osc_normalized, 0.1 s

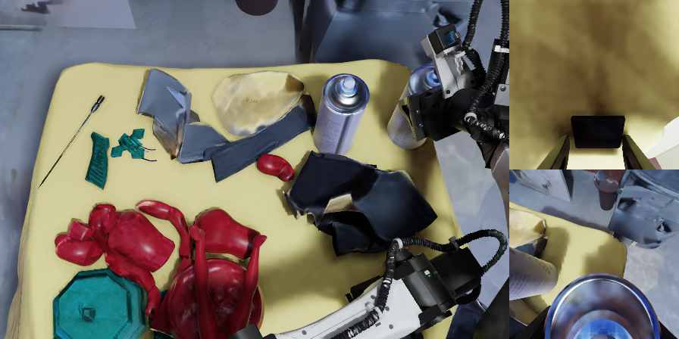R 556 -234 131, 59 31 -74, 44 -90 -3, 75. L 235 -163 13, -2 4 -100, -91 -42 0, 48. Camera 107 8 953, 36 1 -93, 3 -100 0

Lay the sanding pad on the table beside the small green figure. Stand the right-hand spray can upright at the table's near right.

[0.002, -0.003, 0.001, 0.000, 0.000, 0.000, -0.44, 0.001, -0.003, 0.002, 0.000, 0.000, 0.000, 0.15]
